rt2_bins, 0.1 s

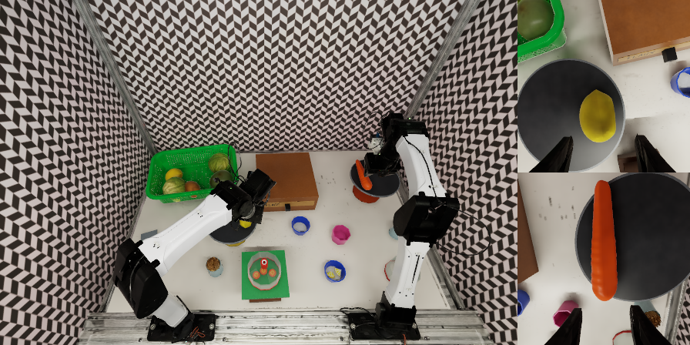R 444 -344 198, 18 1 -98, -1 -100 -1, 44. L 297 104 198, 45 0 -89, -18 -98 -9, 57. Camera -111 55 892, 63 1 -77, 0 -100 -2

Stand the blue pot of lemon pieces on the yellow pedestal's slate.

0 128 128 128 128 128 128 135 122 118 130 124 127 109 0
